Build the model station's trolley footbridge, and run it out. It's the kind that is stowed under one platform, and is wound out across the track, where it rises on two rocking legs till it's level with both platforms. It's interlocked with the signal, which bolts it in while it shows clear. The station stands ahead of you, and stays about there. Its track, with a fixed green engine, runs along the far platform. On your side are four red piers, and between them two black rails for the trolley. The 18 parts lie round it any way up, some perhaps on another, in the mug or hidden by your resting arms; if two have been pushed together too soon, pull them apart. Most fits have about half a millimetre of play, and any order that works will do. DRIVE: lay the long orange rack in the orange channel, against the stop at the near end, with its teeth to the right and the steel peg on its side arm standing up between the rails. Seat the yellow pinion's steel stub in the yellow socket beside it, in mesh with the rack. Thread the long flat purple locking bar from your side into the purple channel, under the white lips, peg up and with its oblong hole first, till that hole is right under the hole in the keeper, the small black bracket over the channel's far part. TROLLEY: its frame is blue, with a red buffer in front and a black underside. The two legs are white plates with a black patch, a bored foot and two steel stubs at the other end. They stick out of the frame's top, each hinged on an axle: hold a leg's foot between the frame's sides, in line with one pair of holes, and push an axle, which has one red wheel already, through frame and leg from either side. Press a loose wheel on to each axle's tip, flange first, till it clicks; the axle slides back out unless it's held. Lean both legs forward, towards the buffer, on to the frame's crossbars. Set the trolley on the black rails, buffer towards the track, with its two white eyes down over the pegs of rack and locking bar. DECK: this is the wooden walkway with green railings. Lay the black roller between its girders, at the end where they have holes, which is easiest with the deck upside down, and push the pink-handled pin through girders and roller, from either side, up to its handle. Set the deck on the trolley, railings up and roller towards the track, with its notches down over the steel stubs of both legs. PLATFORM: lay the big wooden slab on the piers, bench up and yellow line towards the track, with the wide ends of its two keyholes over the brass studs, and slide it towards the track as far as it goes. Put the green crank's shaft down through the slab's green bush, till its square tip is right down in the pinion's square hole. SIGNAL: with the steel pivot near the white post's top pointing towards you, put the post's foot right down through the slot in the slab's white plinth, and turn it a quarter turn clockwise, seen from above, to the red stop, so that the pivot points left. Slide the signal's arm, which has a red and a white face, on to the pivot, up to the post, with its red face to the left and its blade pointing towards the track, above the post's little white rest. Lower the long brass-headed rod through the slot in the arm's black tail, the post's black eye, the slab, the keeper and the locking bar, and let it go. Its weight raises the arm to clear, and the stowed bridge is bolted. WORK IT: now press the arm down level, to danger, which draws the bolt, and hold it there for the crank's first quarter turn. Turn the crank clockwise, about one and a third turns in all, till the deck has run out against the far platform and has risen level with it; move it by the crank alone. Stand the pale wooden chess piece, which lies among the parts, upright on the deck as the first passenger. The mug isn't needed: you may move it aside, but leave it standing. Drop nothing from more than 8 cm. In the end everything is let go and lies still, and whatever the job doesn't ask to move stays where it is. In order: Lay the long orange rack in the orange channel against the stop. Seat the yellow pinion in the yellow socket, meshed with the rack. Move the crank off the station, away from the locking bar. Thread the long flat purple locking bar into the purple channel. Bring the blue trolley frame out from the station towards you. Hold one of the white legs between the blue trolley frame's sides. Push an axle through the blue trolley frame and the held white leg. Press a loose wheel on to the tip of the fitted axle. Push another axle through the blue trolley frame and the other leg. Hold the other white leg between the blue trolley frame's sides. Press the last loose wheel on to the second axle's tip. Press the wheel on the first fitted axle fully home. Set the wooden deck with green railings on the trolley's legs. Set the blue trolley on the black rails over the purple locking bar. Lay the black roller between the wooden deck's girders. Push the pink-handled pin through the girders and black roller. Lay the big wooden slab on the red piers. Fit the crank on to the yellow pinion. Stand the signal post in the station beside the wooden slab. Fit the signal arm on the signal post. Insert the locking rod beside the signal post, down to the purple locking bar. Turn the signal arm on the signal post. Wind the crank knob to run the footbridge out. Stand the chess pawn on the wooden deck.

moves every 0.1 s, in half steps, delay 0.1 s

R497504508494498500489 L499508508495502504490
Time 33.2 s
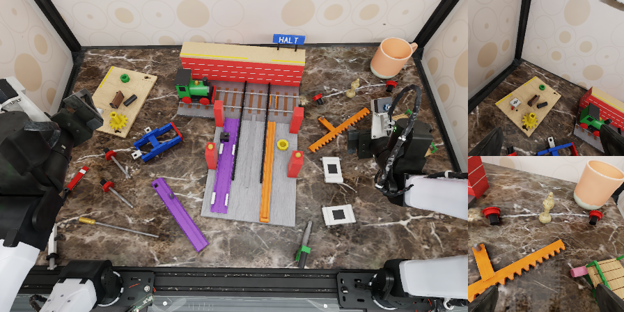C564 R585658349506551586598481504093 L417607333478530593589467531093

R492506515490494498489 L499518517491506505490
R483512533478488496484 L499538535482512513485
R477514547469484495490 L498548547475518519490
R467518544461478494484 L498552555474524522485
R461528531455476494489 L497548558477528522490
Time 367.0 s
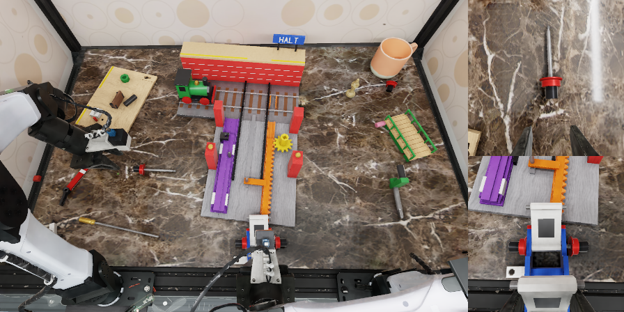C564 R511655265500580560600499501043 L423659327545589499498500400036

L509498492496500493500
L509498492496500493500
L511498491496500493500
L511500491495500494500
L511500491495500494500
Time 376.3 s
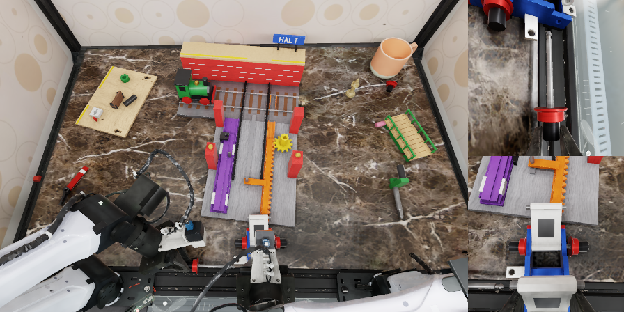C564 R511655265500580560600499501043 L470666264557575465501457410017

L525488473485494492490
L523488478486494491490
L522494489489494491490
L520498496492494491490
L518502500496494493490
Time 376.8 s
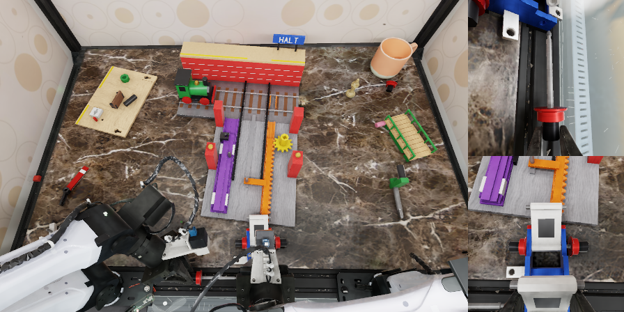C564 R511655265500580560600499501043 L473666258558570458503447415017

L517502501499496493490
L515504505502498490490
L514506509503498492490
L512504511505500490490
L513498512508500491490
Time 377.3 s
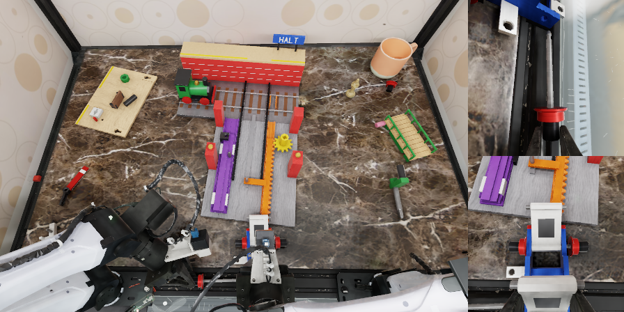C564 R511655265500580560600499501043 L473669257558569457505444417017

L513494512508500491490
L512492511508500491490
L511492509506500492490
L509492508506500492490
L509492508506500492490
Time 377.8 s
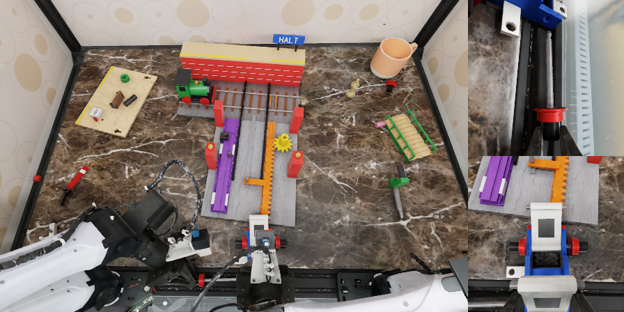C564 R511655265500580560600499501043 L473669257559569458505444417017

L509492508506500492490
L511492509506500492490
L511492509506500492490
L511492509506500492490
L509492508506500492490
L509492508506500492490
L509492508506502492490
L509490508506502492490
L511490509506502492490
L509490508506502492490
L511490509506502492490
L511490509506502492490
L511490509506502492490
L511490509506502492490
L511490509506502492490
L509490511506502492490
L508492509508500493490
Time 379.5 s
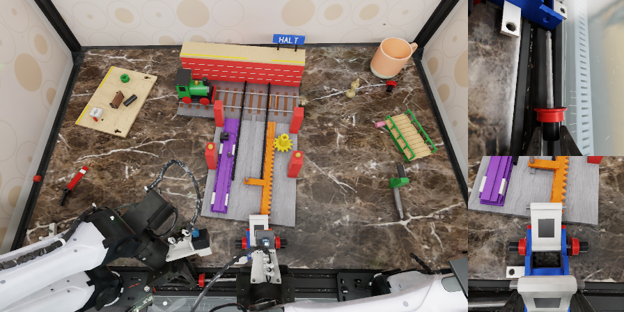C564 R511655265500580560600499501043 L474669257560568457504444417017

L508492509506500495490
L507494508506500495490
L505496506
L505496506
L502496506
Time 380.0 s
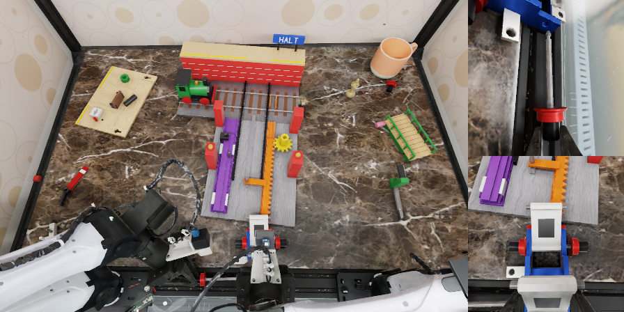C564 R511655265500580560600499501043 L474668257561568458503446416017

L502496506
R500502500500500506490 L504498505501500502490
R503502500499500508490 L504500505500502503490
R503502500499500514490 L510500505
R504500499499500517490 L512502505
R499496498498500523490 L511500504
R497496497498500523490 L509498508
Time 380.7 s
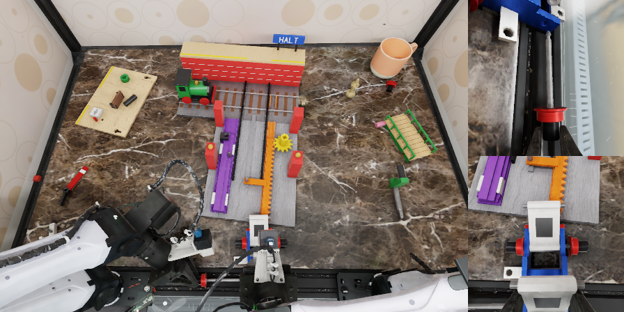C564 R512657265496581559600504501043 L475669257559568456502445417017

R496496498500500524490 L507498508
R496496498500500524490 L504498507
R496496498500500524490 L504500507
R494496500500502524490 L504500507
R492502499501502520490 L504500507
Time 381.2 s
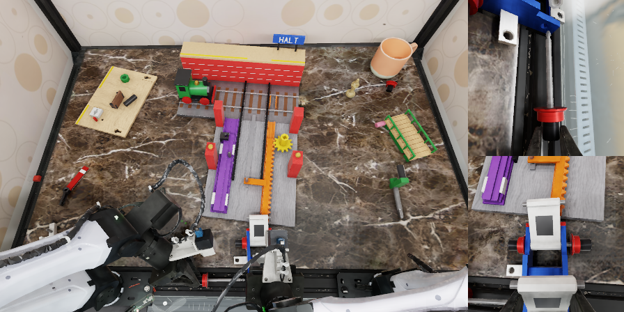C564 R513657265488581558599514502043 L475669257559568457502445417017

R492506499502502514490 L502500506
R492506499502502511490 L502500506
R494508500501502510490 L502500506
R500500500500500500490 L500500500500500500490
R500500500500500500490
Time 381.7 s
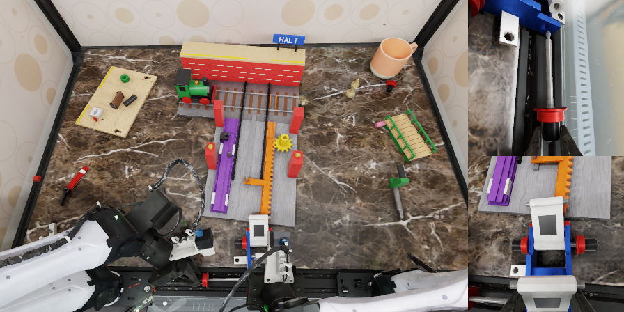C564 R512658265485580558598517502043 L476669257560568457502445417017

hold
hold
hold
R499500498499502496490 L500500506
R499500498501502492490 L499500508500498503490
R497502497501502486490 L502498509
